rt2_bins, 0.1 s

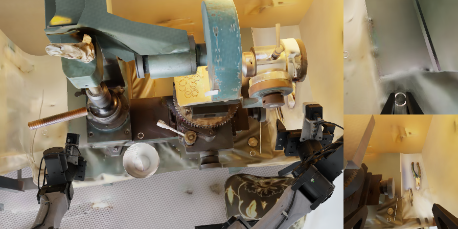R 269 -402 306, 83 -1 -56, -2 -100 -1, 92. L 292 226 14, 56 -11 -82, -26 -97 -5, 17. Camera 35 -55 1367, 26 -3 -97, -10 -99 0

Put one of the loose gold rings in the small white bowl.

0 128 128 128 128 128 128 0 122 129 135 129 124 128 220
